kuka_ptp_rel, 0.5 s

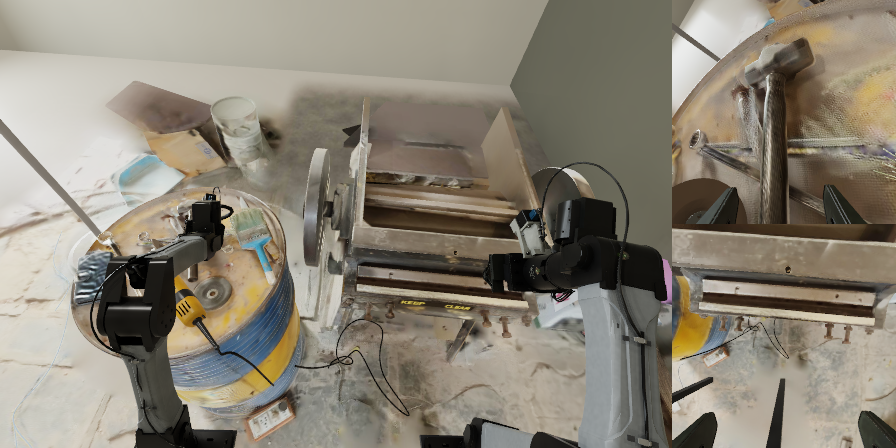R joints -13 77 97 -84 -7 -12, 274 -351 298, 46 2 -89, 2 -100 -1, 92. L joints 1 120 79 -2 -30 10, 536 404 81, 63 51 -59, 26 -85 -47, 56. Camera -60 4 838, 64 -1 -77, 2 -100 3

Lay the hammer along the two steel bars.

L: PTP_REL {A1 0.09, A2 0.22, A3 -0.03, A4 0.12, A5 0.15, A6 0.13}
L: GRIP(56.1)
